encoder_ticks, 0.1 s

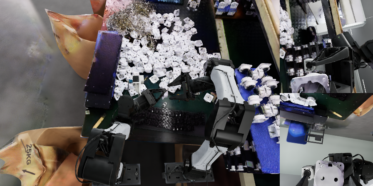R joints -13 106 83 -85 -57 60, 314 -88 276, 3 85 -52, -99 -5 -13, 56. L joints -15 87 22 67 48 -80, 310 -51 292, 46 -89 2, -19 -8 98, 10. Camera -19 59 982, 43 -2 -90, -4 -100 0
1898,3250,2996,1079,1405,2730,56,1877,3041,2300,2809,2590,1137,10

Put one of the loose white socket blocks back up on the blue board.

1921,3227,2968,1126,1400,2780,55,1877,3041,2300,2809,2590,1137,4
